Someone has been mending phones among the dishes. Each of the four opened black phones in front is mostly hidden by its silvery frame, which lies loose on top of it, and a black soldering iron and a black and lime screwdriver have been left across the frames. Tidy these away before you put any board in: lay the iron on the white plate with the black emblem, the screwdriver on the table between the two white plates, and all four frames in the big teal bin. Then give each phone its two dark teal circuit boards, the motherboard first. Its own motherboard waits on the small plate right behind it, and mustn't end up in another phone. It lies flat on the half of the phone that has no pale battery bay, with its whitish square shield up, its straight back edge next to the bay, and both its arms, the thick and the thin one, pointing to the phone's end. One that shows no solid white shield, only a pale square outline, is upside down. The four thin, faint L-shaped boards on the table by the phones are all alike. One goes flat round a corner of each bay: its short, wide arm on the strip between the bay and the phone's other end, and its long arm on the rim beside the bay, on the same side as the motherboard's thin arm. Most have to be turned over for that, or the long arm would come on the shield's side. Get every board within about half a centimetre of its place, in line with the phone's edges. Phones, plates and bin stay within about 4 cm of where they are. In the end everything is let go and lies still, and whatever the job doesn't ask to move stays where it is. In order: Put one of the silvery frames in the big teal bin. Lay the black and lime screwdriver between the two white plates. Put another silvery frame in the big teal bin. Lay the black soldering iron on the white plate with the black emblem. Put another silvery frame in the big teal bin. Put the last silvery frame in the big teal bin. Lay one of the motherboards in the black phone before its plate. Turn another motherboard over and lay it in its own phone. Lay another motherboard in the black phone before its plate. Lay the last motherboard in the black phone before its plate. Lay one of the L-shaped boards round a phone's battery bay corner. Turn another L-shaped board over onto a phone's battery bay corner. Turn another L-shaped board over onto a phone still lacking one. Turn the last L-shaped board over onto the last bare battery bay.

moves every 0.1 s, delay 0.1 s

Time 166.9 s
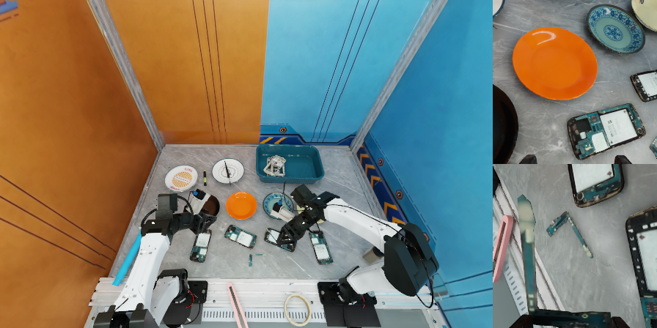C550 R531697320438573473548564560046 L468686339568557545569471434049

R482472509485513526500 L534487494518522485500
R482470510485513526500 L534487493518522485500
R482469511486513526500 L534487492518522485500
R483467512487514527500 L534487491518521485500
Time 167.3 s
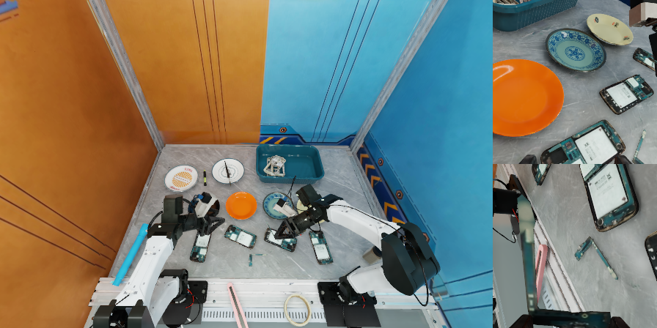C550 R528694323421556474544580541046 L477684337583542538551473418049

R483464514488514527500 L533486491517521484500
R483461516489513528500 L532486491517520484500
R483459518490513528500 L531484492518520484500
R485459517491512527500 L528483491518519485500
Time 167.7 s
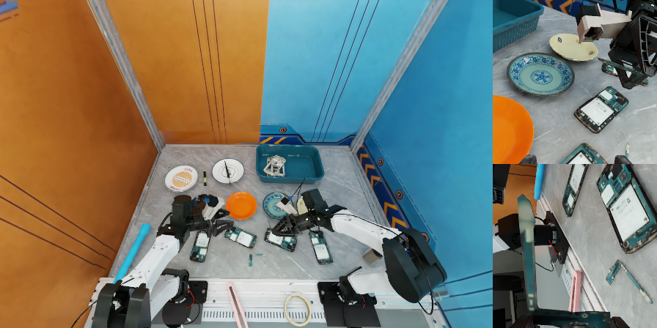C550 R525692326409537482534592519046 L487684336593526525531478408049

R487458516494510525500 L524482491517517486500
R489456515498508523500 L520482491516515487500
R491461512502504518500 L513484492513511491500
R493467508502502515500 L511487492511509492500
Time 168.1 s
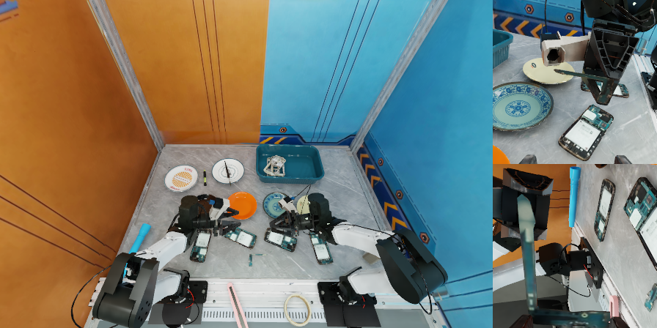C550 R523687330402519493519598502046 L494683335598513513515485402049

R495472506503502513500 L509489491510508493500
R496476504502503512500 L510494490508509494500
R496478504502503511500 L509495490507508494500
R496477506503504511500 L510493491508508494500
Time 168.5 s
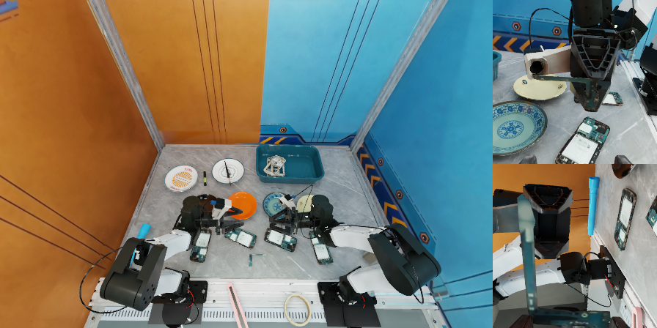C550 R522684332401510496510599497046 L497681334600506507508491401049

R495478505503504510500 L509494491507507495500
R496480503505503509500 L506494491506505496500
R497482501506502507500 L502495492505503497500
R498484501507501505500 L501497494503502498500
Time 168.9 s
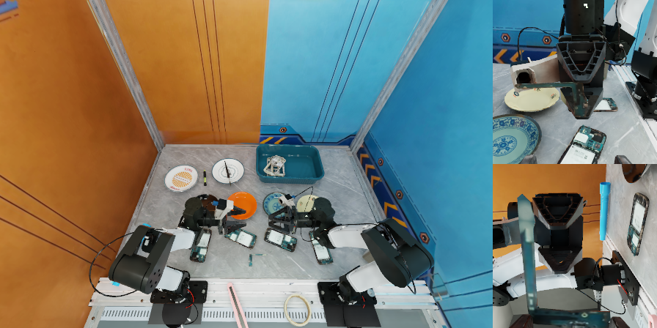C550 R521682334400504500504600493046 L500680334600502502502496400049

R499486500507501504500 L500500494
R499487500507500504500 L500502494
R499488500506500504500 L500502494
R499490499505500503500 L500502495
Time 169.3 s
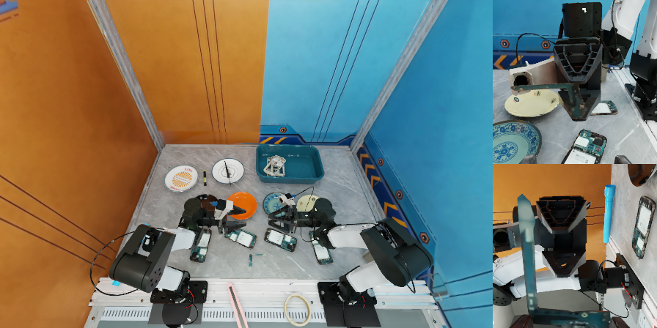C550 R521680334400502500502600495046 L500679333600500501501498400049

R499494499504500502500 L500501497
R500497500 L500501499
hold
hold
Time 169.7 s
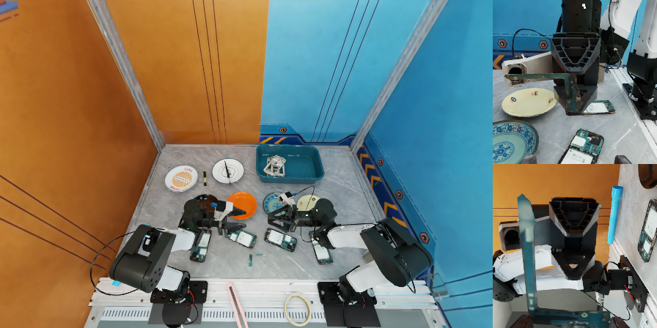C550 R520678334400500500500600499046 L500679332600500500500498400049

hold
hold
L507500500
L513500501
L526499502499499501500
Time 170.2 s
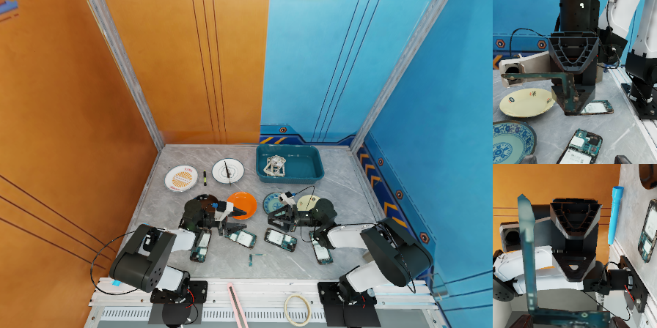C550 R520678334400499500499600499046 L501679331600500498498497400049

L531498507
L530496511499496500500
L525497515499494500500
L521498515499494500500
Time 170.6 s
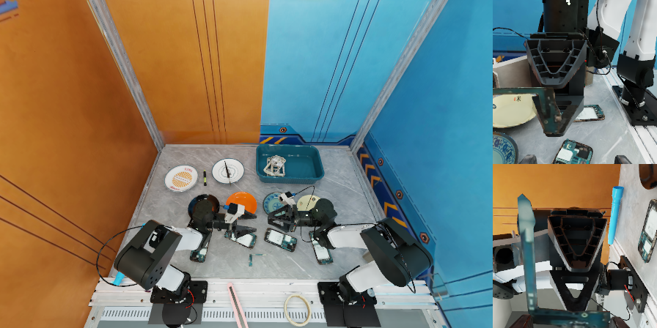C550 R520678334400499500499600499046 L510680329600501495495496400049

L519495513500495500500
L516494512501495500500
L514495512500495500500
L512496511500496500500
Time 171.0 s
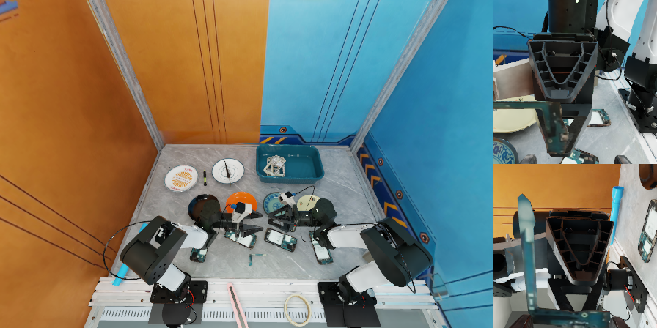C550 R520678334400499500499600499046 L516680330600502497497495400049

L511497511500496500500
L511496510500497500500
L511495509501497500500
L509495509501497500500
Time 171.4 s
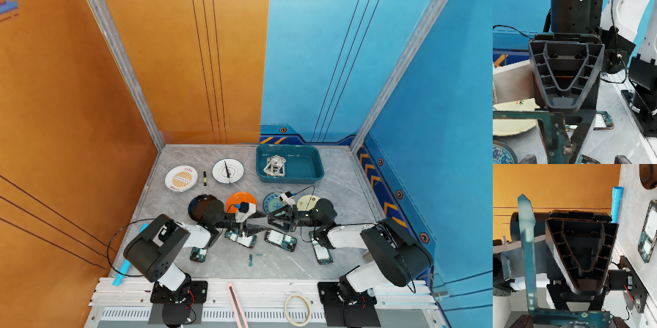C550 R520678334400499500499600499046 L519680330600502498498495400049

L506496509501497500500
L504496509500497500500
L503496508
L503495508
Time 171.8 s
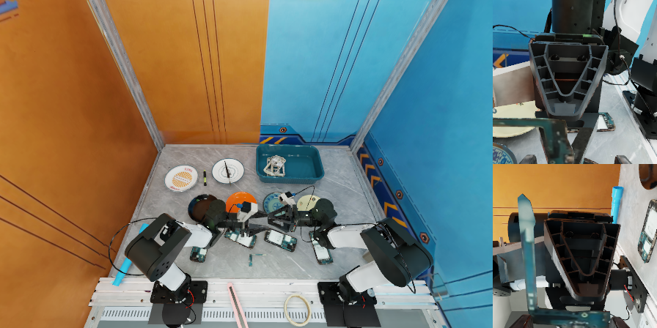C550 R520678334400500500500600499046 L520681331600502498498494400049

L503495507
L502496506
L501498504
hold
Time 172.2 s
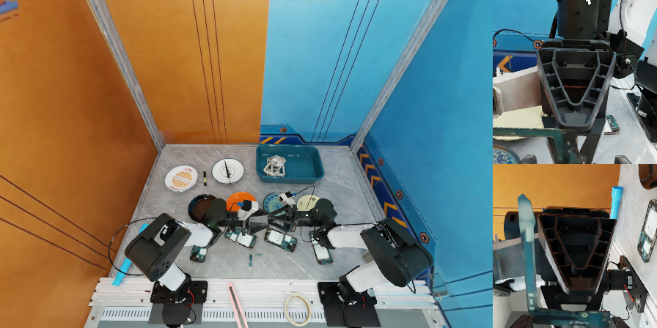C550 R520678334400500500500600499046 L521679332600502500500495400049

hold
hold
hold
L500500500501500500460
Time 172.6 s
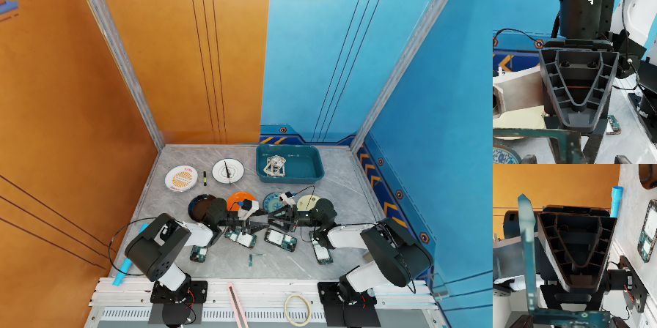C550 R520678334400500500500600499046 L521680333600502500500494400049

L500500500501500499460
L500500500501500499480
L500499499501501499495
L500499499501501500495
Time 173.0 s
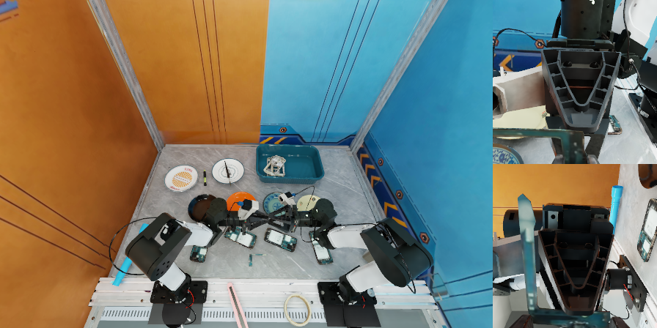C550 R520678333400500500500600499046 L521680333600502501501494400014

L499499499501500500495
L499499499501500500504
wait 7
R500499500500500500515
R500499500500500500515
R500500500500500500510
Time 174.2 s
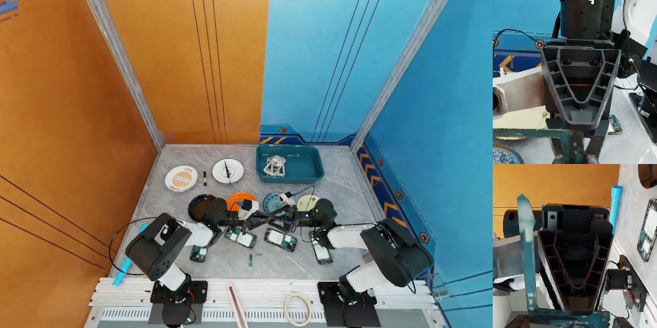C550 R520678333400500500500600499055 L521679333600502501501495400014

hold
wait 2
R503500500 L491501499
R507500500 L483501499
R515501500 L471502498494495500500
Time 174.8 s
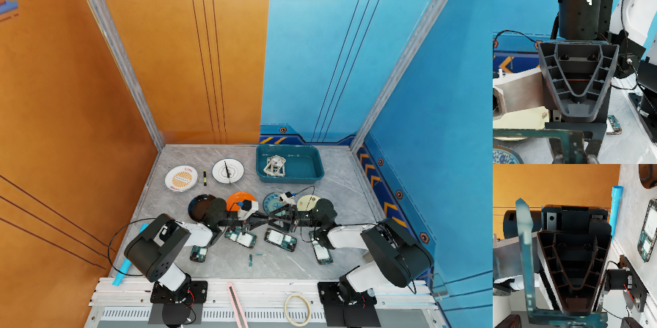C550 R521678334400500500500600499060 L520679332600502500500496400014

R523502498 L463503499489491500500
R519507496496499495500 L468504498484487501500
R511511494494498491500 L476504499480484501500
R497515494492498488500 L482507502477482502500
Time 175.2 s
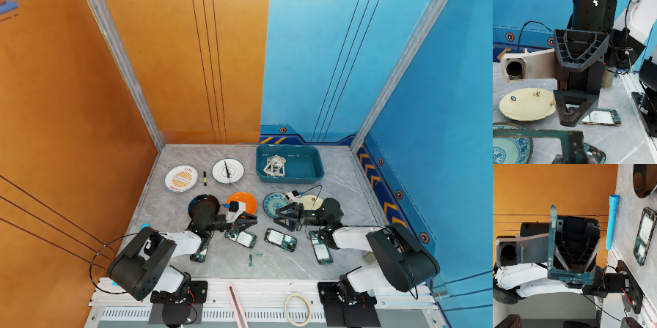C550 R526677335400501504501600499060 L509679331600502510510489401014

R487520498490499486500 L482512505475480502500
R481523500489500484500 L482515508473478503500
R480523499489500484500 L481517508472477503500
R483521500491501483500 L481518507472477503500
